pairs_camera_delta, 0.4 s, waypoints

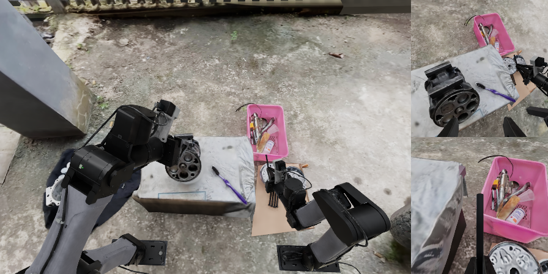R 278 144 881, -20 -55 81, 97 -21 10, 7. L -75 16 559, 47 -12 87, 86 28 -43, 47. Camera 1106, -2 -45 -89

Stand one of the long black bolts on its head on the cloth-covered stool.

R: position x=-90 y=-47 z=-91 rotation rx=+15.9 ry=-8.7 rz=-12.1 grip=-7 | L: position x=+44 y=-2 z=-19 rotation rx=+1.0 ry=+6.8 rz=+1.3 grip=-1
